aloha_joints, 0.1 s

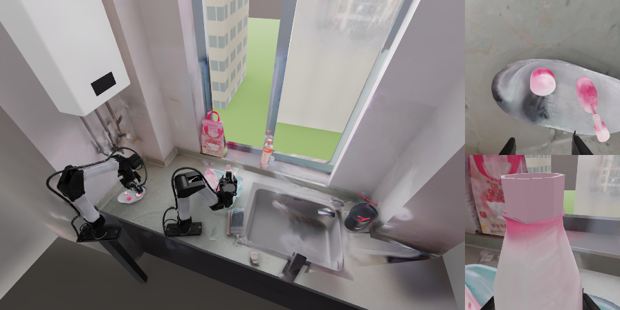R joints -72 97 27 61 -67 -6, 251 -492 164, 100 -6 -5, -7 -100 -4, 58. L joints -34 92 67 -63 -6 103, 251 87 109, 10 7 -99, -69 73 -2, 40. Camera -594 -474 1165, 72 -4 -70, -5 -100 0
[-0.586, 1.606, 1.176, -1.102, -0.110, 1.801, 0.44, -1.254, 1.701, 0.465, 1.070, -1.177, -0.108, 0.64]

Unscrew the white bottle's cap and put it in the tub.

[-0.580, 1.604, 1.236, -1.144, -0.090, 1.797, 0.43, -1.249, 1.696, 0.418, 1.074, -1.163, -0.110, 0.20]
